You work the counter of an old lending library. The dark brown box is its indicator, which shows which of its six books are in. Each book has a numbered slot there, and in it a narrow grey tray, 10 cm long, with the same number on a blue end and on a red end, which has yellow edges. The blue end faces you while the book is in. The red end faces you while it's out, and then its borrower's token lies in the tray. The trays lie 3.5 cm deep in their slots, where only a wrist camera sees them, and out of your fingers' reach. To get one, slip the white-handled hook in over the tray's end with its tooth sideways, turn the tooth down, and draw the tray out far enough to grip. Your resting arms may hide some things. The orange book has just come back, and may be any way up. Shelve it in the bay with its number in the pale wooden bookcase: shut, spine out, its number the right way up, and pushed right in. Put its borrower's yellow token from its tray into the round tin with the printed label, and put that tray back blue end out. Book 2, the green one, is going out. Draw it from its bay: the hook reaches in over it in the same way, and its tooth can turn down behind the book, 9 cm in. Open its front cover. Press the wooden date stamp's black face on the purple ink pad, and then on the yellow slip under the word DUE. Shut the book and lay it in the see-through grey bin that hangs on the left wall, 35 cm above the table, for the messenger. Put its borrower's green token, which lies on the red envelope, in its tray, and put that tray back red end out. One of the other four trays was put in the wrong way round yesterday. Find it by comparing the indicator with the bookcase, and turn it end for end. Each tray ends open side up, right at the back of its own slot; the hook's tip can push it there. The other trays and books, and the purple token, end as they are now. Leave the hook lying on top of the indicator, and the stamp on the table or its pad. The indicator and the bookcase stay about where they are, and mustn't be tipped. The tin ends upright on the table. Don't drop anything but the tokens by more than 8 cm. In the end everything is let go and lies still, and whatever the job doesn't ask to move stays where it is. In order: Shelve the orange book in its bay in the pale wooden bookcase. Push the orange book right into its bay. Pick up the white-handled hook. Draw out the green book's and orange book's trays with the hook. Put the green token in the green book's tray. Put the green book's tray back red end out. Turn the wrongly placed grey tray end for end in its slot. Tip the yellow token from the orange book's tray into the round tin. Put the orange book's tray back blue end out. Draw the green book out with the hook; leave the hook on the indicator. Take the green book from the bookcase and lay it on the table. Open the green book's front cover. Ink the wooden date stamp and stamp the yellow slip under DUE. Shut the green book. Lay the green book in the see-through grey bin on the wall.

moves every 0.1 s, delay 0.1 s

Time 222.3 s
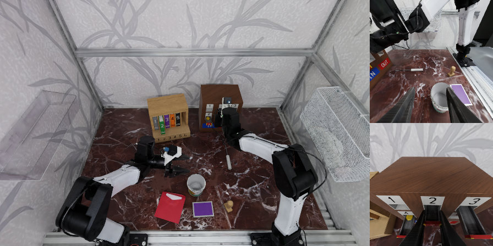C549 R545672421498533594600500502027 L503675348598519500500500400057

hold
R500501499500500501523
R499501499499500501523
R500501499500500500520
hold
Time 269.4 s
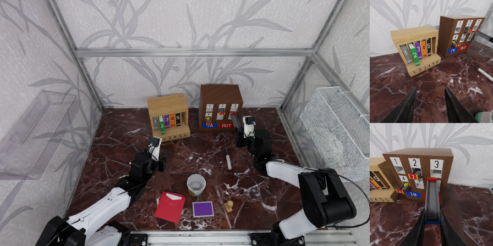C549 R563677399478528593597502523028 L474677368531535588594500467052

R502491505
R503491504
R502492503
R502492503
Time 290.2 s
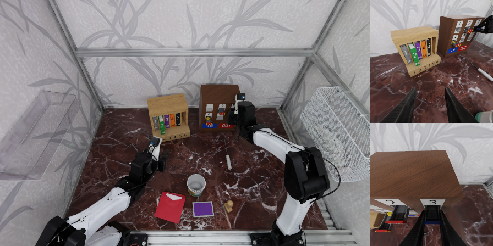C549 R560672421498546589600502501028 L474677368531535588594500467052

R500502501
R500502501
R500502501
R500502501
R500502501
R500502500
hold
R500502500
R500502500
R500502500
R500502500
R500502500
R500502500
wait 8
R500502499499500500523
R500502499499500500523
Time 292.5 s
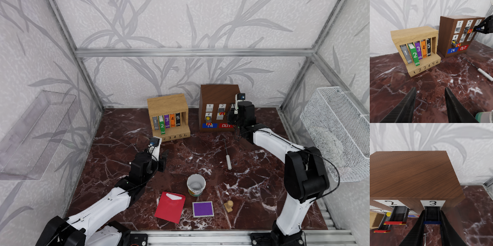C549 R560672421498546589600501502029 L474677368531535588594500467052

R500502499499500500520
hold
R500498499
R500498499
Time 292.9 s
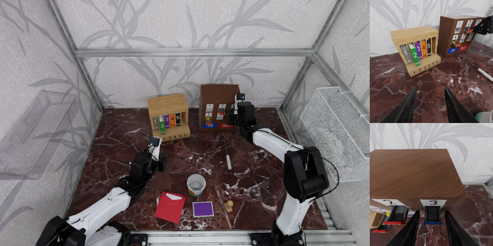C549 R560673421498546589600501502049 L474677368531535588594500467052

R500497493 L507501504500499500500
R500495488 L514502508500498500500
R501494479 L525502516501495500500
R502488471 L531496523502492498500
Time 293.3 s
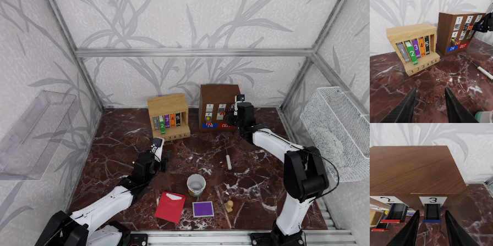C549 R561676419498549587600501502049 L478681369531538587594501466052

R502480470503501501500 L531491526504490497500
R500475475504501502500 L529489528505488496500
R500479480504501502500 L528491528505487496500
R501486483503502501500 L530494528504486497500
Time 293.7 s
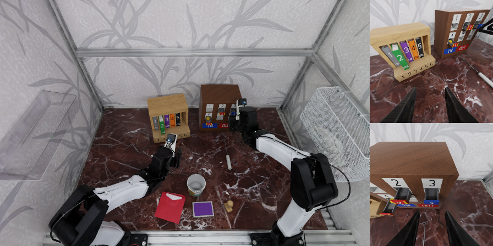C549 R561673413497548588600501503049 L489681375527538589595501470052

R502490486 L520494521503489497500
R502490486502500501500 L519495520503489497500
R504489484503499502500 L521496521502488497500
R505489481503497502500 L530499525502488498500
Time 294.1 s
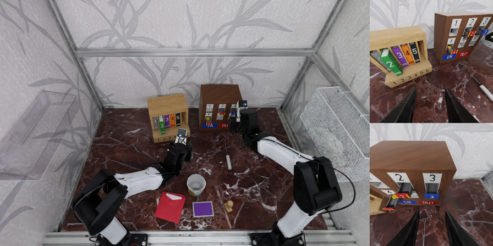C549 R561674408497549587600500503049 L500680383519535592598500480052

R503487485504497502500 L522502518500491499500
R504486480506493502500 L519505517499490500500
R508486473507490502500 L519507518499489501500
R511487464507487501500 L528507523499488501500
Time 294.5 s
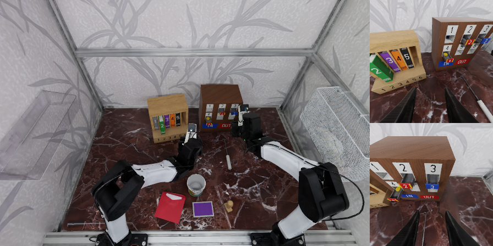C549 R563676401492550586600501509049 L510679390513533594599498487052

R506483475507489501500 L521510514498491502500
R503482473508486501500 L518511514498491502500
R502487468508484502500 L518511517498490502500
R507493458507482501500 L525511522498490502500
